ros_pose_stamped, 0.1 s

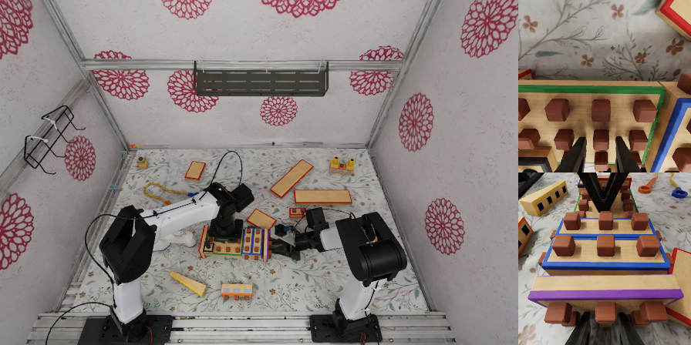R 245 -100 26, 5 89 -45, 100 -5 0, 27. L 252 48 64, -1 0 -100, -7 -100 0, 28. Camera -130 -65 890, 63 1 -77, 0 -100 -1
right_pose: {position: {x: 0.2446, y: -0.1004, z: 0.0261}, orientation: {x: -0.620, y: -0.585, z: -0.379, w: 0.361}}
right_gripper: {position: 0.0272}
left_pose: {position: {x: 0.2524, y: 0.0482, z: 0.0640}, orientation: {x: -0.999, y: 0.033, z: 0.003, w: 0.002}}
left_gripper: {position: 0.0278}

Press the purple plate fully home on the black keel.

right_pose: {position: {x: 0.2443, y: -0.1045, z: 0.0222}, orientation: {x: -0.628, y: -0.583, z: -0.376, w: 0.353}}
right_gripper: {position: 0.0269}
left_pose: {position: {x: 0.2559, y: 0.0465, z: 0.0667}, orientation: {x: -0.999, y: 0.033, z: 0.001, w: -0.002}}
left_gripper: {position: 0.0275}
